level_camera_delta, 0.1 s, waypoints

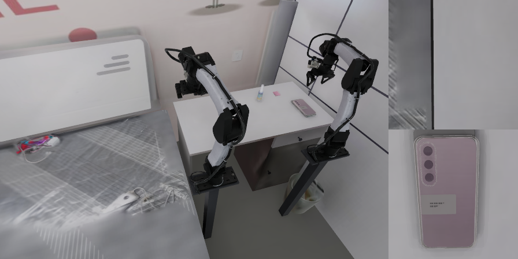R 706 687 1057, -2 99 13, 97 -2 25, 91. L -17 570 779, -11 88 46, 96 -2 26, 91. Camera 1061, 0 71 70, 100 0 0

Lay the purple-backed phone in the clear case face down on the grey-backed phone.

R496448491513498506501 L500500500
